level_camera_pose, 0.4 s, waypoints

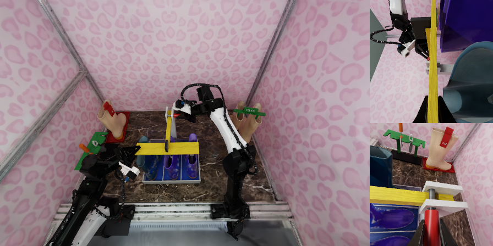R -46 571 515, -85 51 17, 2 -28 96, 21. L -233 595 328, 81 -2 59, 0 100 2, 13. Camera 889, -2 78 63, 100 2 0
R488643379415551517502472596021 L442649332581498559500600502013

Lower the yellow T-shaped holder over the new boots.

R486643379415550515501473596000 L441650332581500559500600500012
